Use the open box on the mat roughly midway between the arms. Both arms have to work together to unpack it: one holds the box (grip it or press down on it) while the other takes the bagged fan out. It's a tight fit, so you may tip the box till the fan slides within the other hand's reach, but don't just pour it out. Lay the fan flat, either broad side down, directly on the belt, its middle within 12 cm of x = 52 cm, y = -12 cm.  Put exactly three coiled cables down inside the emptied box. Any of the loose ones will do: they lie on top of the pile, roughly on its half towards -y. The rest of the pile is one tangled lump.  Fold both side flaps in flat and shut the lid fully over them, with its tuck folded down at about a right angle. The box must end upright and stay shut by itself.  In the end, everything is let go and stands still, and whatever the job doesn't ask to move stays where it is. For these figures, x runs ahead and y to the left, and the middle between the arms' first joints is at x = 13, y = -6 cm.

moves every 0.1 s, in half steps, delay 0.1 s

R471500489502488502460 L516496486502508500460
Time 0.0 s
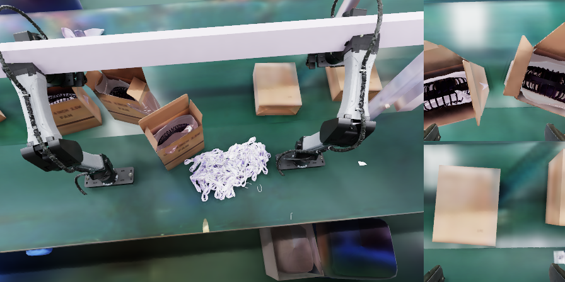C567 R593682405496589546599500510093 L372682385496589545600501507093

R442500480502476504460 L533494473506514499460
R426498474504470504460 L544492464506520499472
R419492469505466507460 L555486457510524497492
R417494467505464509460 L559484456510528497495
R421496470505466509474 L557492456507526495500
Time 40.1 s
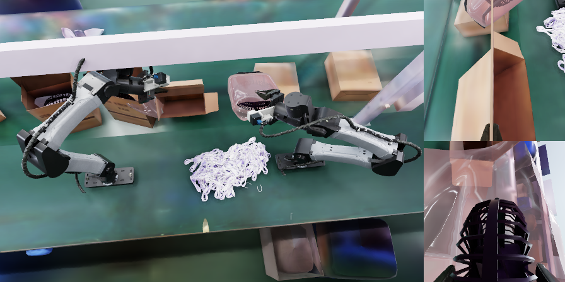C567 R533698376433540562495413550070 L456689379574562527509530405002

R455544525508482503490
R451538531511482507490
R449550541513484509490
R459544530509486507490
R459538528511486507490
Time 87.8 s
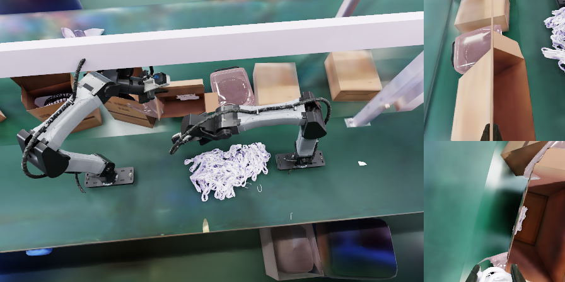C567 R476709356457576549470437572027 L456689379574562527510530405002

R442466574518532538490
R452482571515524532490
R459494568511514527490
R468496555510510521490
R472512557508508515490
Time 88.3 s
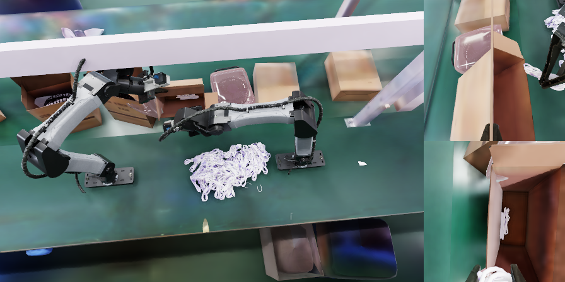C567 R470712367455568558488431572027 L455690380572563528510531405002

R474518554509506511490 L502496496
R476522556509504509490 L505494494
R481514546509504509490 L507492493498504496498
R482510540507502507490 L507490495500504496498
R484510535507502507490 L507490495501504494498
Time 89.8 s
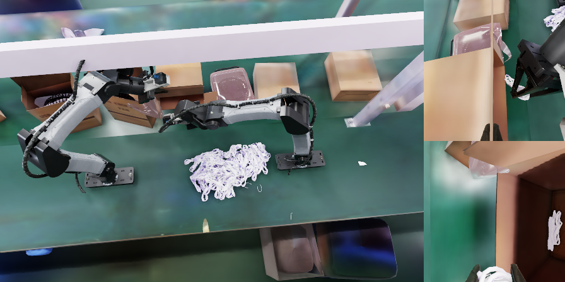C567 R467721378454567559489430571027 L455690380573563526510529405002

R490494523507504507490 L502494500
R490494523507504507490 L500494500
R490494521507504507490 L500496500
R492494515506502505490 L500496500
R495490508506502505490
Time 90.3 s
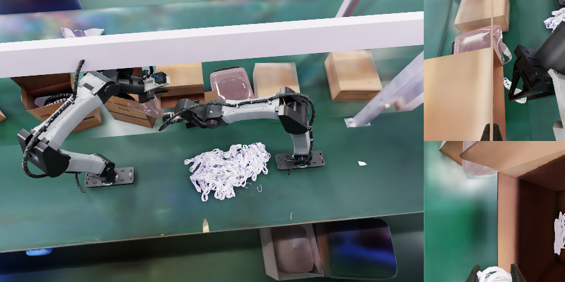C567 R466723380454566560491430570027 L457688380575560527509530405002

R496484502 L492510499497496506498
R498482502 L492512497495498506498
R498482502 L492512495495498506498
R498484502 L492514495495498506498
R498484500 L492514495495498506498
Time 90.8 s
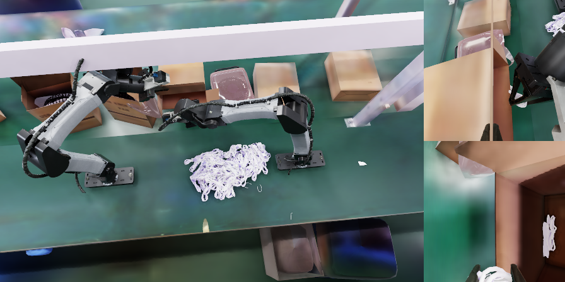C567 R466722381454565561491429570027 L457687380575560527510531405002

R498486500 L492514497495498506498
R498488500 L494516497495498506498
R500488502 L494516497495498506498
R500488502 L494516499495498506498
R500488502 L496514498495498506498
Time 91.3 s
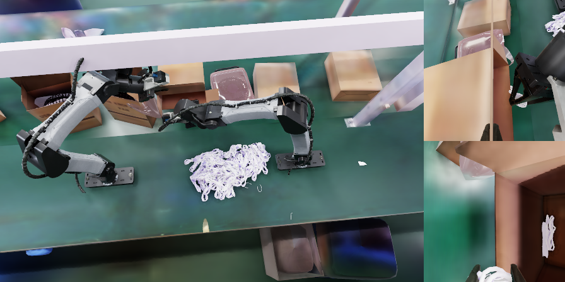C567 R466722380453565560491429570027 L456687380575560528510531405002

R500488502 L496514498495498506498
R500488504 L496514500497498506498
R502490504 L496512498
R502490504 L498512498
R502490504 L498512498
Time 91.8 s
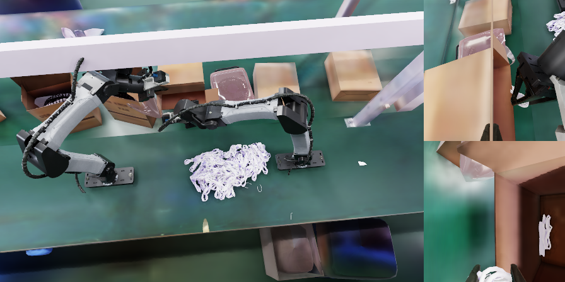C567 R465722380453564560492429569027 L456687380575560528510532406002

R502490504 L498512496
R502490504 L498512496
R502490504 L496512496
R502502496 L496512496
R503512486 L496512496
R504516476 L496512498
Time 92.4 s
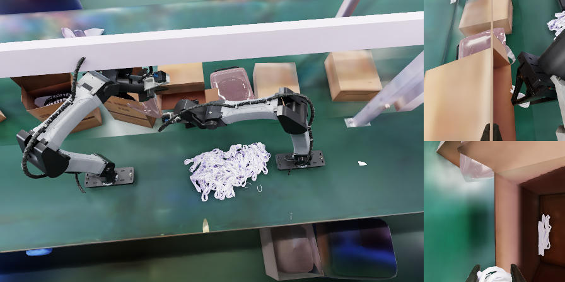C567 R465722379452564560492428569027 L456687380574561529510532406002

R505520468 L498510498
R509518467 L498506502
R511516467 L500504504
R516516465498506496490 L502500504
R518518466499506494490 L504498504
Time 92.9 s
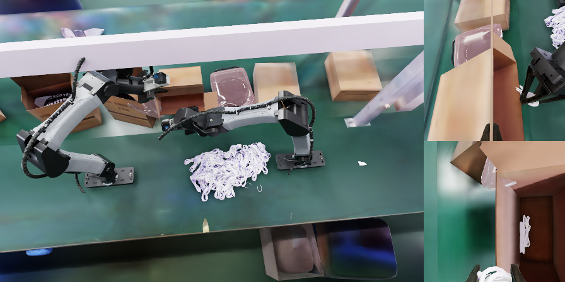C567 R464722372450562561493427568027 L455689380572563528510530405002

R520518460499504492490 L504496504
R523516454497504492490 L506492505
R524502444497504490490 L506490503503502494498
R525488430495502489490 L504492504
R522470422495500487490 L501494508
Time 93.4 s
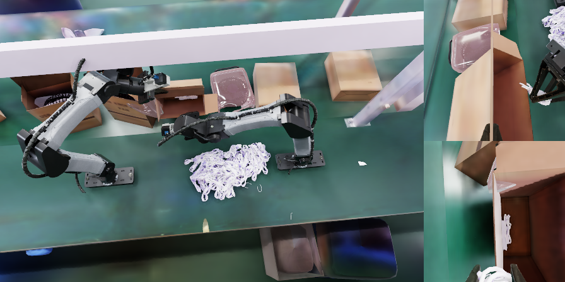C567 R466719366451560564496426567027 L456690378573563525509528404002

R518458419493498489490 L501494510
R515456457493498489490 L499494510506498499498
R519472492492498483490 L501492514506496499498
R516490520490496477490 L501490514506496499498
R512496535491496475490 L501490514508496499498
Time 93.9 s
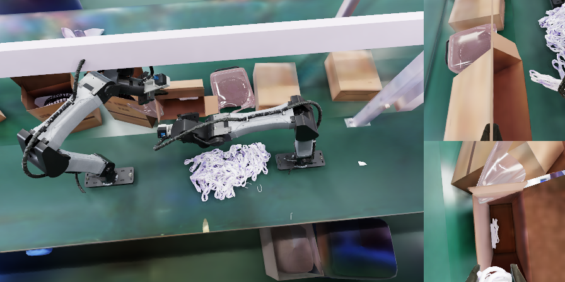C567 R465701361449555566503424565027 L456690378574563524508527404002

R510518517489492475490 L501490512508496499498
R507542491487488474490 L501490512506498499498
R505564470485484472490 L499492510
R502566464485484474490 L499494506
R500562464484484476490 L502494504
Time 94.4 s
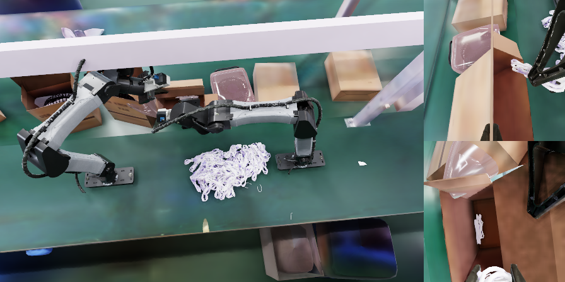C567 R467695369452555569504423564027 L456690379573563526509529405002

R500562464486484478490 L502494502
R497556468486486480490 L502496502
R497550474490490485490 L500496500
R498542482491492487490 L500496500
R497528490495496491490 L500496500
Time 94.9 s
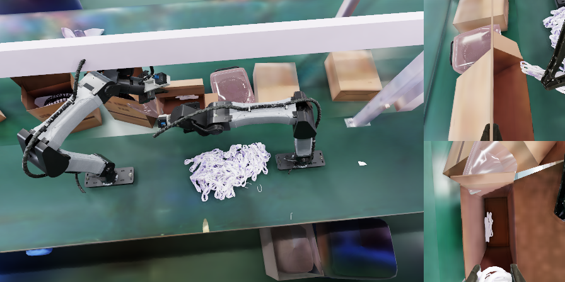C567 R467701365453562563494427568027 L456690379573563526509529405002

R498512496 L500496500
L500496500
L500496500
R498494502 L500496498
R500494502 L500496498
R498496502 L500496498
R500496502 L500496498
R498496502 L500496498
R498496502
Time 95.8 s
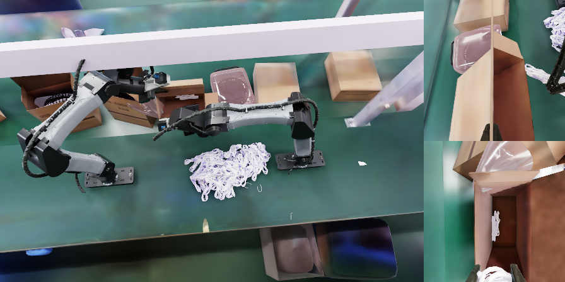C567 R467703364454564561491428569027 L456689380573563526509529405002

R500496502
R500496502
R500496502
R496508518
R494520534
R493534546
R496548554
R495552552
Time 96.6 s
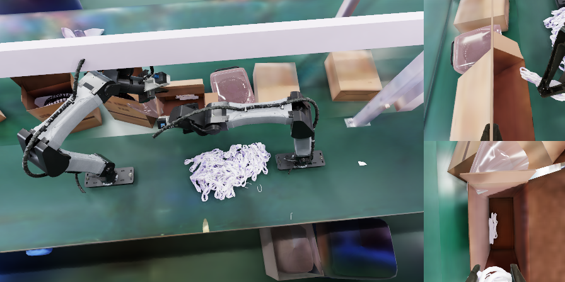C567 R466705369454563563495427569027 L456689380573563526509529405002

R491554545
R490554539498494498490
R492552535498494498490
R493544529498494498490
R494534517498494498490
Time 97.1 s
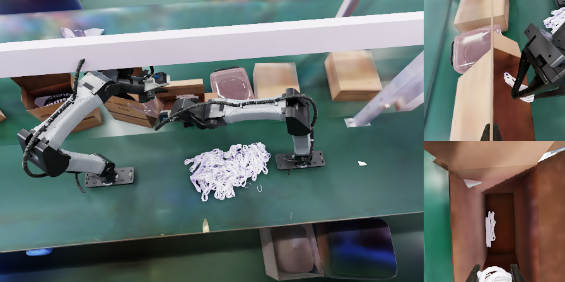C567 R466712377454563563495427568027 L456689380573563526509529405002

R495530514498494498490
R497530512498494498490
R498534516496496496490
R500538518497496494490
R500538516497496494490
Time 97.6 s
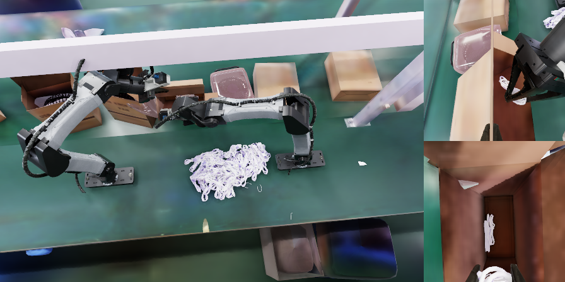C567 R465714380453562563495427568027 L456689380573563526509529405002

R500534516498496496490
R503530512498496496490
R503528508498496496490
R504526504496496496490
R504524502496496496490
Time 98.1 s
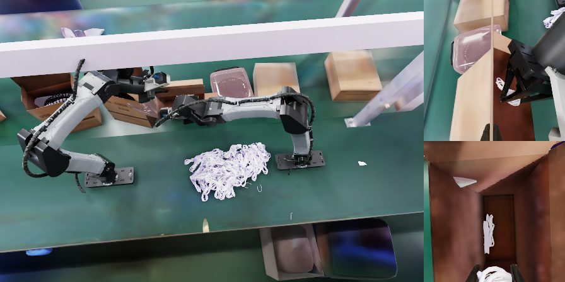C567 R464716382453562563496427568027 L456689380573563526509529405002

R504524502497496494490
R506524503497496494490
R504522502499496494490
R504516500
R500506500
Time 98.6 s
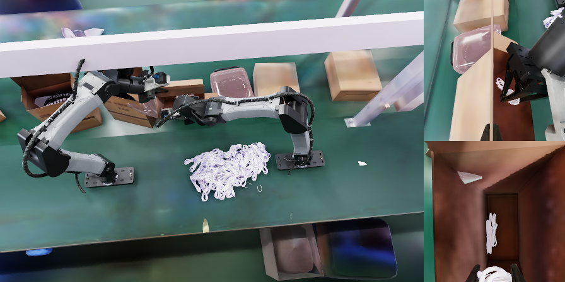C567 R465719382453564561492428569027 L456689380573563526509529405002

hold
hold
hold
hold
R500498500500502502514
R500498500500502502514
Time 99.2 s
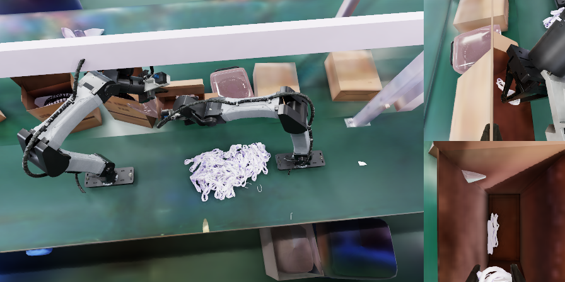C567 R465719382453564561492428569027 L456689379573563526509529405002

R500498500500502502513
hold
hold
hold
R504478480
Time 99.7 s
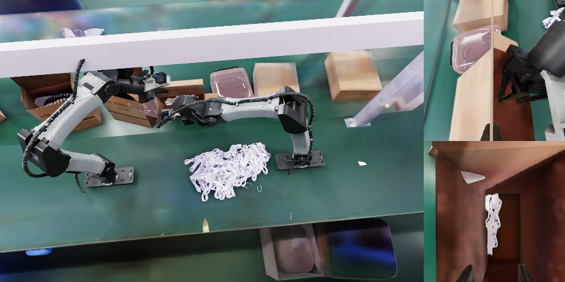C567 R465719382453564561492428569040 L456689379574563526509529405002

R508456459
R513452457
R520430446498500502500
R530416443496500504500
R533414453
